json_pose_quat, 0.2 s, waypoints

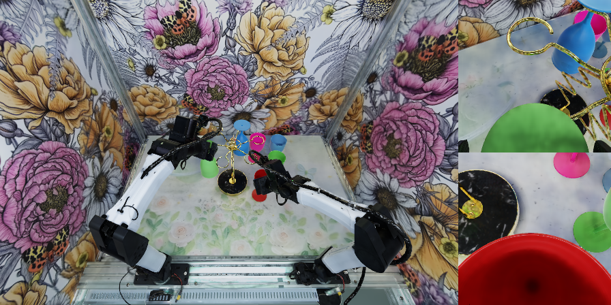R 336 -106 132, 59 22 -77, 35 -94 1, 80. L 391 143 312, 67 -31 -67, -42 -91 0, 93. Camera -128 50 878, 65 0 -76, 0 -100 0
{"right": {"position": [0.336, -0.106, 0.132], "rotation": [0.057, -0.927, -0.169, -0.331], "gripper": 0.080}, "left": {"position": [0.391, 0.143, 0.312], "rotation": [0.087, 0.892, -0.199, 0.395], "gripper": 0.093}}

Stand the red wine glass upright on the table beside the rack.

{"right": {"position": [0.337, -0.105, 0.132], "rotation": [0.057, -0.927, -0.170, -0.331], "gripper": 0.093}, "left": {"position": [0.391, 0.141, 0.312], "rotation": [0.090, 0.891, -0.199, 0.397], "gripper": 0.051}}
